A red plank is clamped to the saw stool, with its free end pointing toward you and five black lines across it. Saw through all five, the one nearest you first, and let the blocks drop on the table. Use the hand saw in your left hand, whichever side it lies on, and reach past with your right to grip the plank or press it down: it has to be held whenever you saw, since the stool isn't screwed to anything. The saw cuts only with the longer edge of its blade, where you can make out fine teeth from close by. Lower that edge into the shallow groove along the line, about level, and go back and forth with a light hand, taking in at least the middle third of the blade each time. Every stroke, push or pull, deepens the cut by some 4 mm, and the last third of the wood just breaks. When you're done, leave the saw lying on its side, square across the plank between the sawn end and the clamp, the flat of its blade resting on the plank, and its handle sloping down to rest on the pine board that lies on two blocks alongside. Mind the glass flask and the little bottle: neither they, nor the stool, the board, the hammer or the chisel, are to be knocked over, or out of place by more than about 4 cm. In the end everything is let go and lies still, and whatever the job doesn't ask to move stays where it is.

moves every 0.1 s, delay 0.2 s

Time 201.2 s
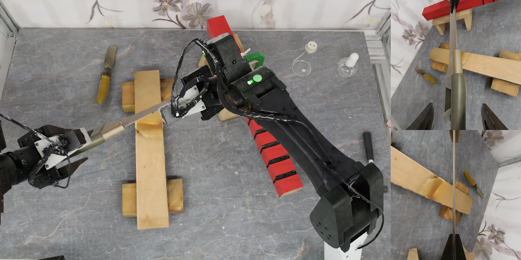C567 R491690350433570525461439569002 L443678317552566554542536417059

R501503500 L504501528522492507500
R501502500 L504501529522492507500
R501502501 L505501528518493506500
L506501526516494505500
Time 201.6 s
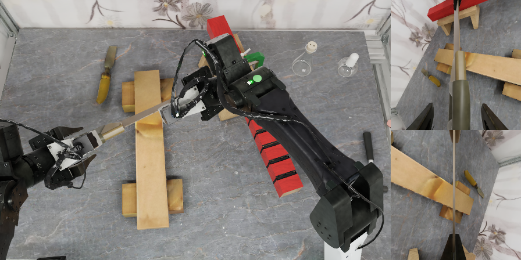C567 R491690350434571524460439569002 L446683321548561563542547422059

L505500522513495504493
L504500519510496503493
L503498515508496502488
L503499511505497502492
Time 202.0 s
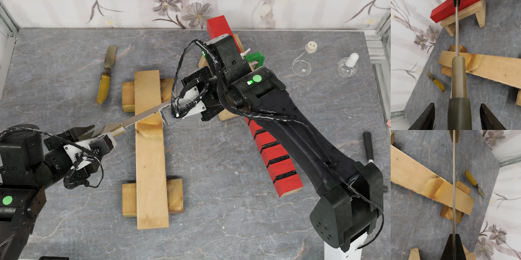C567 R491690350434571524460439569002 L449688324546558568540555426056

L501499507503498501490
L499498505502498501494
L498497505503498501460
L499496505503498501461
